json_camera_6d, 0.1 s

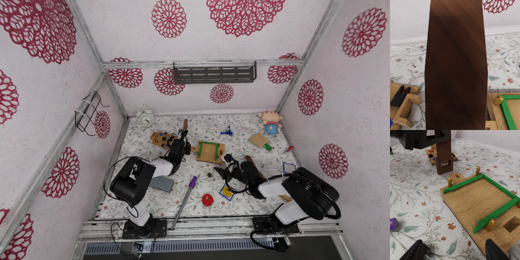R 135 189 878, -69 -26 67, 68 -57 47, 60. L -60 60 946, 18 -46 87, 98 14 -13, 14. Camera 891, -1 -64 -77
{"right": {"position": [0.135, 0.189, 0.878], "rotation": [-0.259, -0.781, -0.568, 0.676, -0.566, 0.471], "gripper": 0.060}, "left": {"position": [-0.060, 0.060, 0.946], "rotation": [0.060, -0.877, -0.477, 0.981, 0.140, -0.134], "gripper": 0.014}}

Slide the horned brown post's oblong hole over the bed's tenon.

{"right": {"position": [0.136, 0.188, 0.880], "rotation": [-0.261, -0.782, -0.565, 0.687, -0.562, 0.461], "gripper": 0.061}, "left": {"position": [-0.053, 0.058, 0.954], "rotation": [0.056, -0.870, -0.491, 0.984, 0.130, -0.118], "gripper": 0.000}}
